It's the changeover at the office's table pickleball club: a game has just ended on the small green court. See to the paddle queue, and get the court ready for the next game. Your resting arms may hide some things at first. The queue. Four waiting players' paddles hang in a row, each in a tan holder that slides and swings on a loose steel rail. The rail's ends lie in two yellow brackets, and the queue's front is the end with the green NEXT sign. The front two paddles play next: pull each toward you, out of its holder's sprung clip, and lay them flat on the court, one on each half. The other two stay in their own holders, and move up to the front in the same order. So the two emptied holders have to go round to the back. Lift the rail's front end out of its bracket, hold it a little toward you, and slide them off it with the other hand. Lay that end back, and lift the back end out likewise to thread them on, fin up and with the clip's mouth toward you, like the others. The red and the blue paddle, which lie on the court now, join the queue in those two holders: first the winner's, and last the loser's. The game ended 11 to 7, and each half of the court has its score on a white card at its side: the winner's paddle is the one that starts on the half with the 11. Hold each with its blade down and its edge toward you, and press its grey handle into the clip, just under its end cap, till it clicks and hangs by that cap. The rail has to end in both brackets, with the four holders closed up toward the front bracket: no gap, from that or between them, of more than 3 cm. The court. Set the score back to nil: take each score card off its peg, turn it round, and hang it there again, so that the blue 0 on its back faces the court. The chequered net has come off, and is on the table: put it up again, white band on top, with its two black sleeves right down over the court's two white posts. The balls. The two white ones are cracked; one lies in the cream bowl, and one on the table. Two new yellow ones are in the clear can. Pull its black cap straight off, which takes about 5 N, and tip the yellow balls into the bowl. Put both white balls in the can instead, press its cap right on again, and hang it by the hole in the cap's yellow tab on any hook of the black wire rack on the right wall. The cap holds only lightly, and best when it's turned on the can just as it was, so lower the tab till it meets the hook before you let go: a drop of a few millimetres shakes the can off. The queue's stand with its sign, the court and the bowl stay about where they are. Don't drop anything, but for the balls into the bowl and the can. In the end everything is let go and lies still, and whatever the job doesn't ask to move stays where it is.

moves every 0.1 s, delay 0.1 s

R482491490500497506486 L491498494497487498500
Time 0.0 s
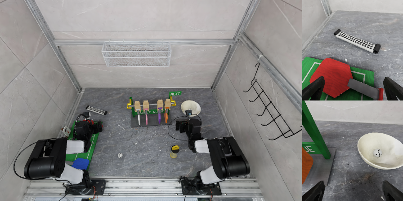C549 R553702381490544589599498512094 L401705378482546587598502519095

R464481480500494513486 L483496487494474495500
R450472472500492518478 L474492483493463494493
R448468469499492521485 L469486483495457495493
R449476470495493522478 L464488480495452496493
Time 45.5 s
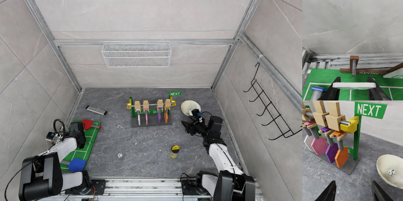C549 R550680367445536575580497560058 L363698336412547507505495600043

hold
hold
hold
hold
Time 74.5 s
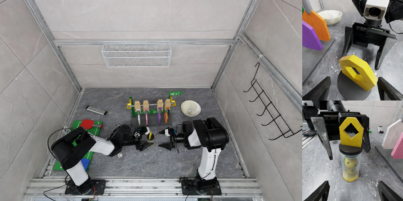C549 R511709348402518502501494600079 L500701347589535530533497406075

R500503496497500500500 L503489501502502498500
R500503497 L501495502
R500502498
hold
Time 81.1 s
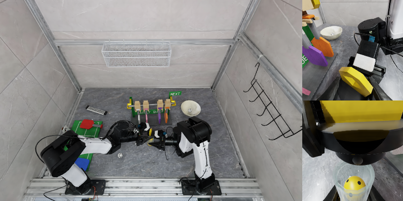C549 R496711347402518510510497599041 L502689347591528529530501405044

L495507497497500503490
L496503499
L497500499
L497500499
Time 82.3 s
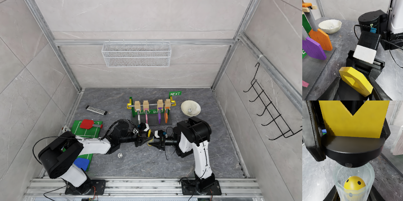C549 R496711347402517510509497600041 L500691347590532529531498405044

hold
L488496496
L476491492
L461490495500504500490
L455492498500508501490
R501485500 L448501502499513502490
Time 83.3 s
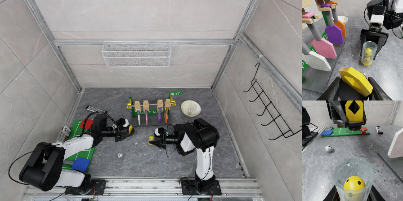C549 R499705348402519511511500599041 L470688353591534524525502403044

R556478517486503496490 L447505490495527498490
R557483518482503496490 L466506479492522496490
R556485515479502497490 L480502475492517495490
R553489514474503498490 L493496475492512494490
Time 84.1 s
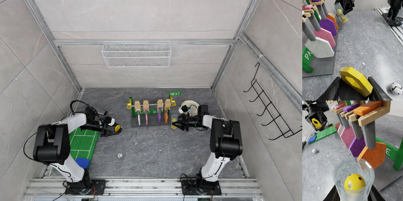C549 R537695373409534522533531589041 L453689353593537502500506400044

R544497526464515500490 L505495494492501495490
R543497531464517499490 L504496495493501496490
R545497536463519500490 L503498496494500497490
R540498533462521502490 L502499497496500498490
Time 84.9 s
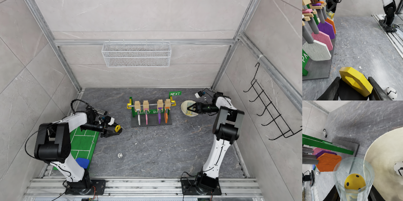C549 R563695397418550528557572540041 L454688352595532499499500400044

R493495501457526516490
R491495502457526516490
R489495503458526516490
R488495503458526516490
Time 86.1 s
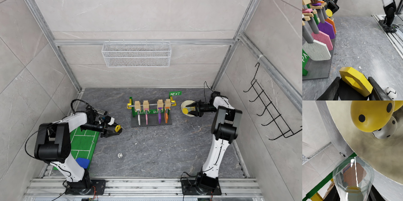C549 R560697398418550528525575439041 L454688352595532499499499400044

R497492500
R498492500
R499492500
R499493500
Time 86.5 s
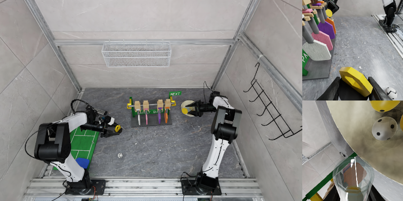C549 R559696398418550528525575439041 L454688352595532499499500400044

R499494500
R499497500
hold
hold
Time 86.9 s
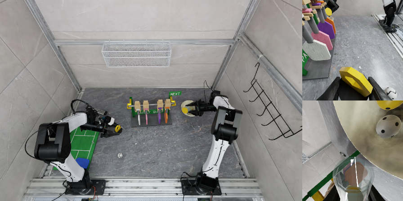C549 R559695398418550528525576440041 L454688352595532499499499400044

hold
R499494500511492499490
R499489499523484497490
R499484499532478496490
R500483500538475495490
R498490493539475496490
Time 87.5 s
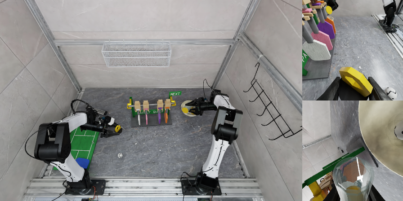C549 R558690398416546527535586463041 L454688352595532499499499400044

R495499485538475497490
R487511468537476498490
R481518454537477498490
R474521443538478498490
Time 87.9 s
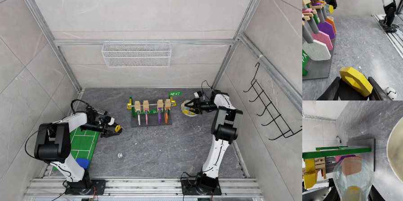C549 R555688392411540522542590508041 L454688352595532499499499400044

R473511446544479497490
R468505454548481498490
R463507458547482499490
R458511464545484500490
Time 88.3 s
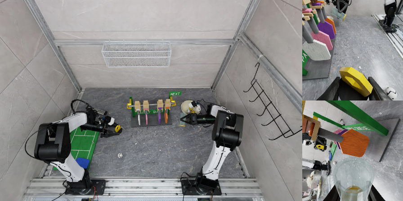C549 R545694372408535516538580547041 L454688352595532499499499400044

R456512470543485500490
R452510477542487501490
R449509484541489502490
R445507490538491503490
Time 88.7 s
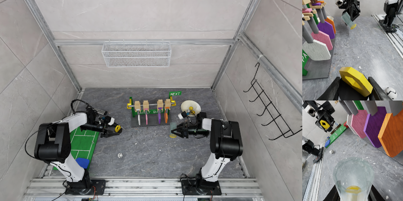C549 R529699356405529511526555580041 L454688352595532499499499400044

R443504497537493503490
R438502498539494504490
R432502494541494504490
R436509496538497504490
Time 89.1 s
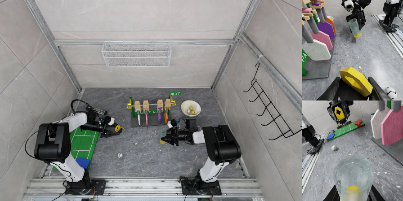C549 R513702348403524505512530594041 L454688352595532499499499400044

R441512498535500504490
R460514507528504504490
R480513517521508504490
R496506526515511504490
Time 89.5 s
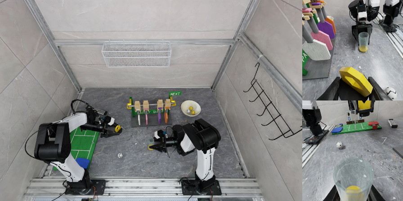C549 R496710341402521498500508600041 L454688352595532499499499400044

R501504525510511503490
R502502521507510502490
R502502519504509501490
R502502518502508501490
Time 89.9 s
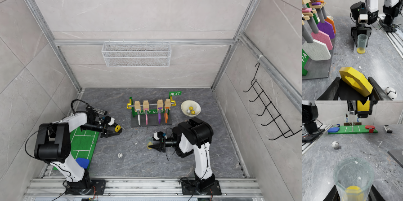C549 R495711343402518502502499600041 L454688352595532499499499400044

R502504517501508500490
R502505516500508500490
R503505516500508500490
R503504514500507500490
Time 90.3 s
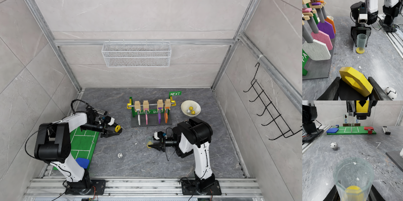C549 R495710343402517503503497600041 L454688352595532499499499400044

R502501511501505500490
R501501507500503500490
R500501503
hold
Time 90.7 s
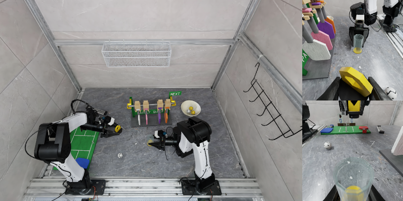C549 R496711347402517509509497600041 L454688352595532499499499400044

hold
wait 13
R500501499500500499535
R500501499500500499535
R500501499500500499531
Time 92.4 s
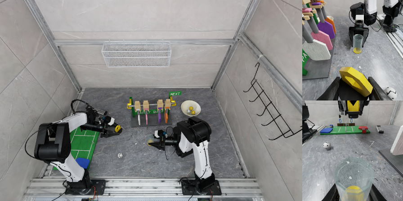C549 R496711347402517509509498600059 L454688352595532499499499400044

hold
hold
hold
R500498500
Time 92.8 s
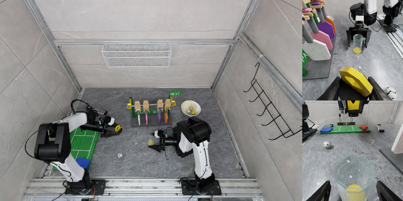C549 R496712347402518509509498600075 L454688352595532499499499400044

R521491497
R543484495501501499500
R558474492502504496489
R559470488502504493489
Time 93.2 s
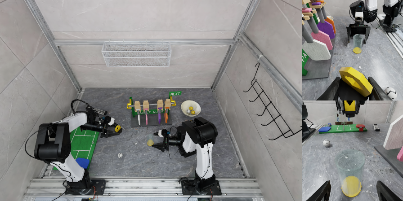C549 R505709348403519515514497599073 L454688352595532499499499400044

R555474483499504489480
R555484479493505486486
R556494484488506481481
R561491490487507477488
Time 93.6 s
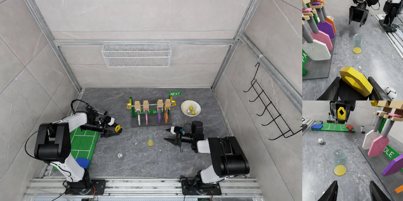C549 R522697350407526527523484596049 L454688352595532499499499400044

R564488500488506472494
R567489507488506466500
R566494515486504461500
R562500518484502458500
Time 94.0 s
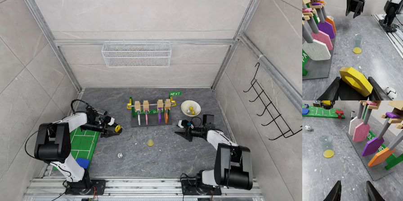C549 R537692357416542535529480594041 L454688352595532499499499400044

R554512519481500458500
R549521518479500460500
R546522524480500462500
R543519531482499463500
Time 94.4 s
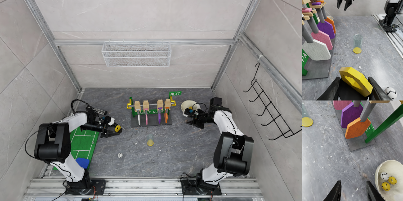C549 R558689372446577534523475594041 L454688352595532499499499400044

R534521535482497465500
R529523537482496467500
R519529539482494470500
R512533540481492473500
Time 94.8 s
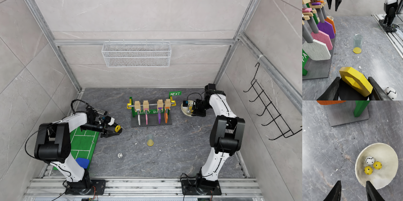C549 R568693389475594523512479597041 L454688352595532499499499400044

R505536540480491476500
R501537540479490477500
R501527517482494484500
R502517491484497490500
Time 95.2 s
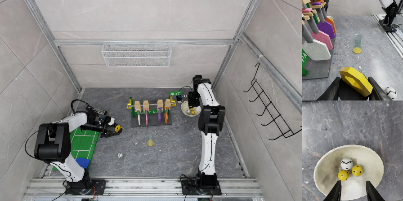C549 R569701409494599514501486599041 L454688352595532499499499400044

R504507470485499494500
R504499478490499496500
R502498486494499498500
R501498489495499498500
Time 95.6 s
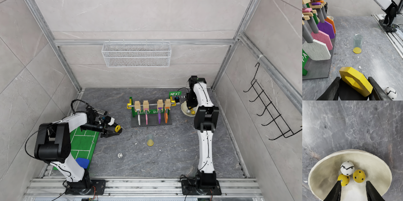C549 R568706409501600503497497600041 L454688352595532499499499400044

R500498492496500499500
R500498495
R500501497
R500505498
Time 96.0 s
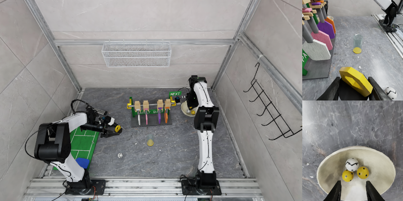C549 R569704407503600501497499600041 L454688352595532499499499400044

R500505499
R500505500
R499505500
R499505500
R500504500
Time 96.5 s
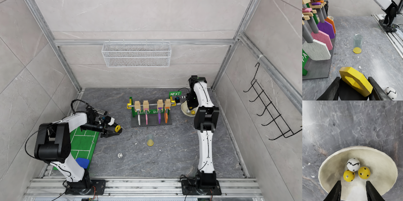C549 R569705407503600500497500600041 L454688352595532499499499400044

R500503500
R500503500
R499502501
hold
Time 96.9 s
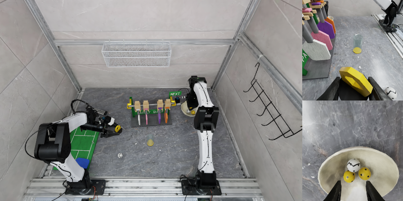C549 R569705407503600499497501600041 L454688352595532499499499400044

hold
hold
R500498501
R500498501
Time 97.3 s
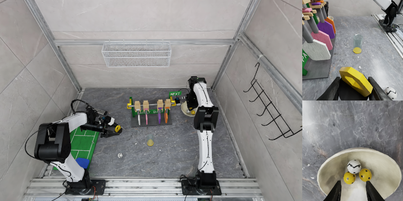C549 R569706407503600499497502600041 L454688352595532499499499400044

R500501501
R500504501
R499505501
R499504502
R499503503
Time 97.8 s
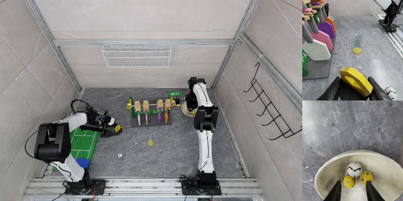C549 R569708407503600498497502600041 L454688352595532499499499400044

R500504501
R500504501
R499503502
R499499503503500500500
